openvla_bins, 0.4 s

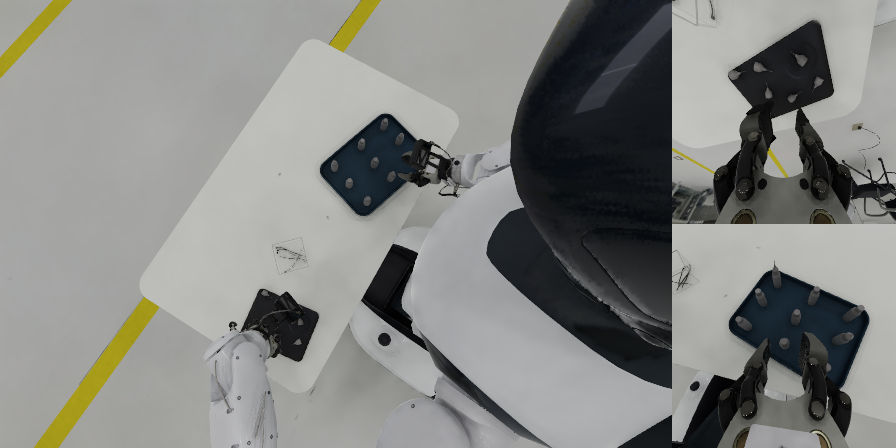R 188 -159 906, -79 -15 59, 31 -93 18, 41. L -163 278 823, 7 10 99, 67 73 -12, 27. Camera 972, 0 -18 -98

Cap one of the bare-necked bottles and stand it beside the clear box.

143 135 140 131 120 115 86 130 141 140 118 126 223 56
